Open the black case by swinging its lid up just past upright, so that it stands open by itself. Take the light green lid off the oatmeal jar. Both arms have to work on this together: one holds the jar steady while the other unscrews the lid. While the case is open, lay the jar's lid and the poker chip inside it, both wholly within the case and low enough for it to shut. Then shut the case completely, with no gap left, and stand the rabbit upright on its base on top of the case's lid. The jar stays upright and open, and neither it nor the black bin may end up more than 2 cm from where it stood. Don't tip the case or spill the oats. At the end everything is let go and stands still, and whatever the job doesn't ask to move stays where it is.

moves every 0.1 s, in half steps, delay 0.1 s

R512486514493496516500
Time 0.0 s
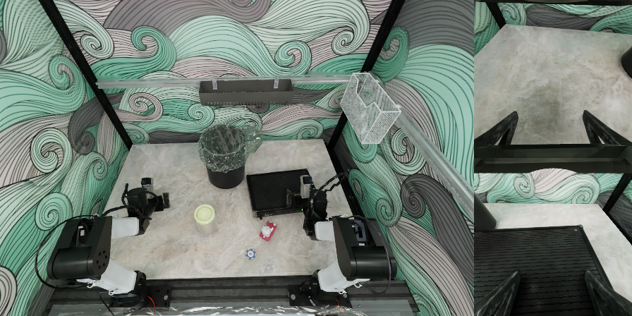C549 R566701378492541591600499509096 L409707375494557582600497509096

R524474526487492530500
R533466537481488543500
R526464538480484550500
R512476532478480554500
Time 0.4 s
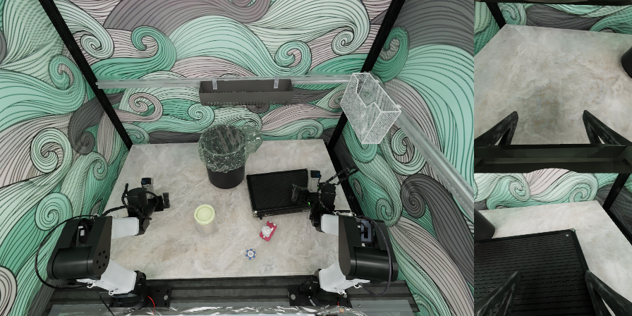C549 R574696384486544589599514508096 L409707375494557582600497509096

R504492528476476558500
R498508517476478551484
R493508508480482541484
R486502503487484530471
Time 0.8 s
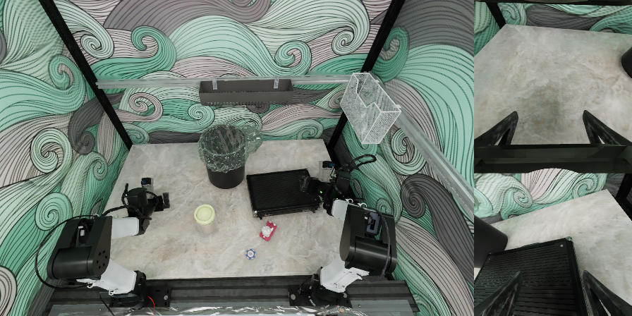C549 R577695388472548583593535511085 L409707375494557582600497509096

R488496507492488526480
R496492509494490522470
R503492512495492519480
R510490522493490527487
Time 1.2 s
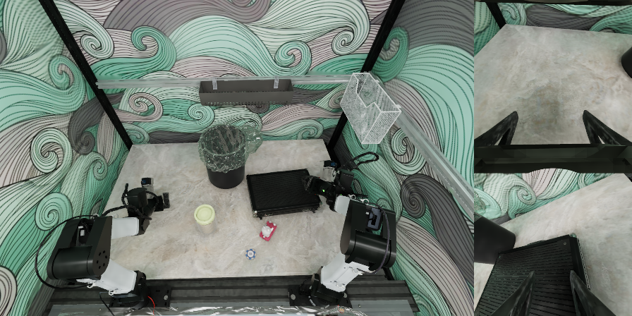C549 R577696389463549579588546513047 L409707375494557582600497509096

R516492528489488536500
R522494534486484547500
R520496530481482552500
R514498529480482558500
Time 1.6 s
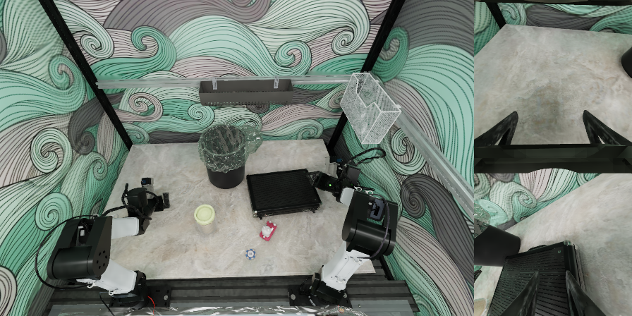C549 R582696394454547576580559512040 L409707375494557582600497509096

R508498526478480559500
R496498514483484547500
R492504507486486536500
R489508504491488528500
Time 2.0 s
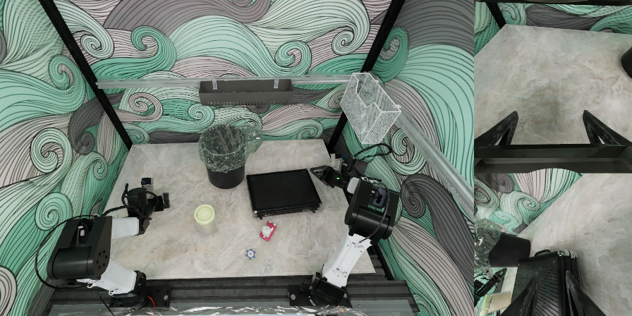C549 R585698399440541568563577509040 L409707375494557582600497509096

R493510511493490525500
R498510513496492521500
R499508510497494518500
R502504511497494515500
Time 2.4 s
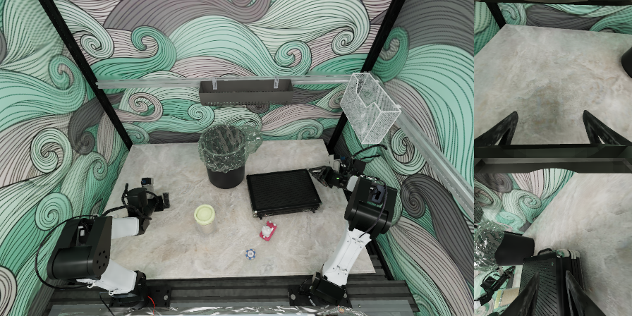C549 R584700401435539565557582508040 L409707375494557582600497509096

R503504512497494515500
R503506514497494515500
R502504508499496514500
R499500503500496512500
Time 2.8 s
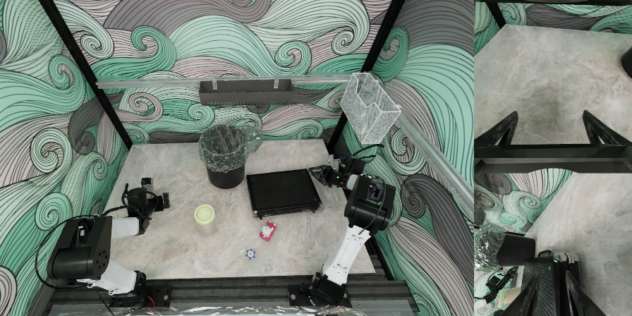C549 R585702403433537564553584507040 L409707375494557582600497509096

R498496501501496509500
R500494500502496508500
R500496500501496506500
R501496502501496506500
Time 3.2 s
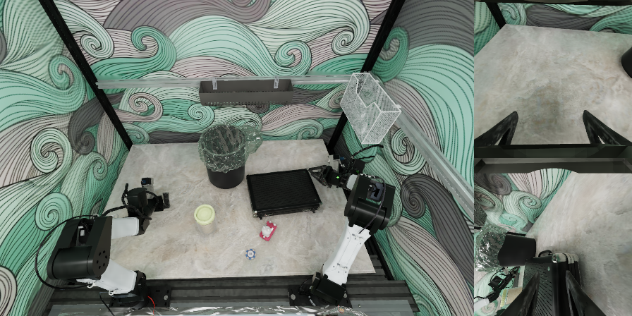C549 R585702403432536564552585506040 L409707375494557582600497509096

R501496502501498506500
R501496502503498505500
R501496502503496505500
R501496502503496505500
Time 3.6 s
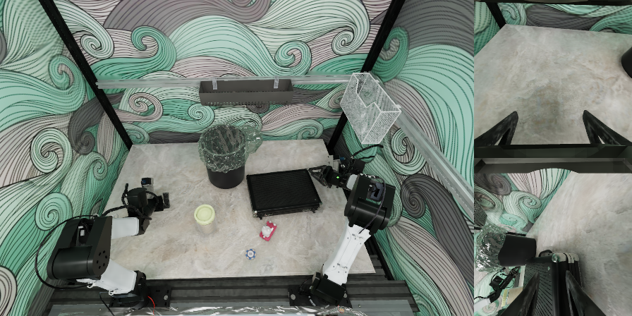C549 R585702403432537563551586506040 L409707375494557582600497509096

R501496502503496505500
R501496502503496505500
R501496502503496505500
R501496502503496505500
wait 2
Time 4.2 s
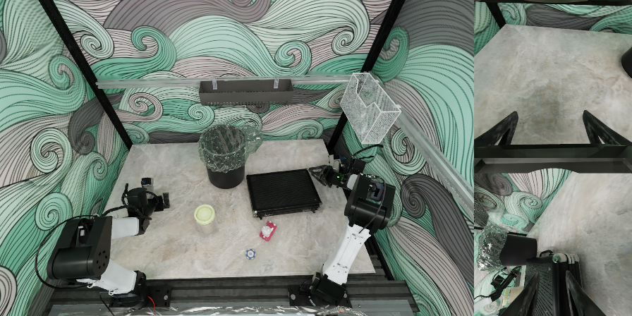C549 R585702403431535563550586506040 L409707375494557582600497509096

hold
hold
hold
hold
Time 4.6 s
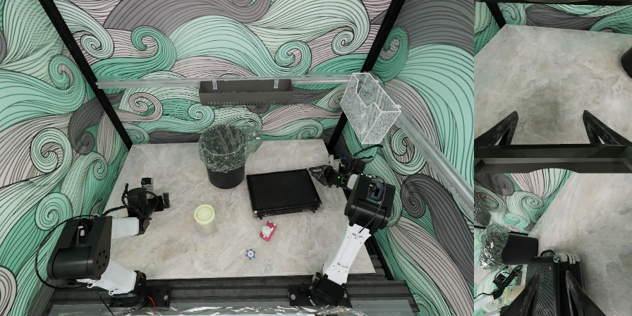C549 R585702403430534563549587508040 L409707375494557582600497509096

hold
R500506500
R499512498
R499518498
R499520498
R498522497
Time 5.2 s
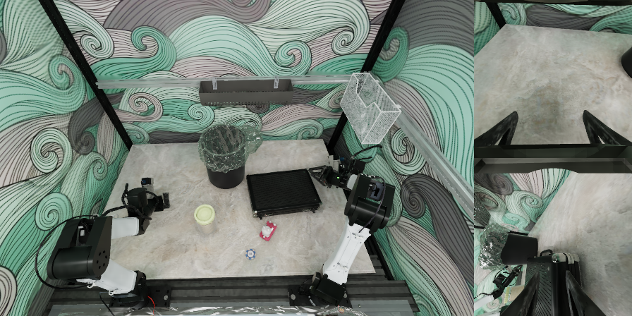C549 R585703403430534562549587507040 L409707375494557582600497509096

R498520497
R497522495
R497526495
R497528495
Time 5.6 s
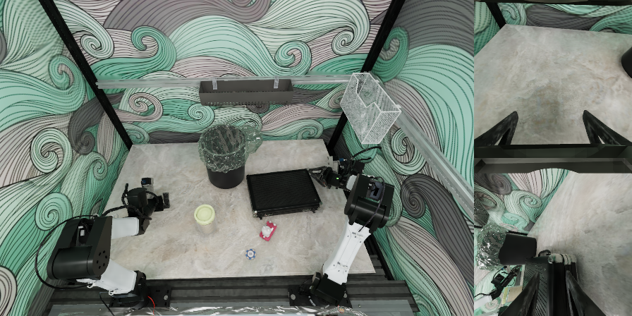C549 R585705403430534563549587508040 L409707375494557582600497509096

R497530495
R497528495
R497524495
R497524495
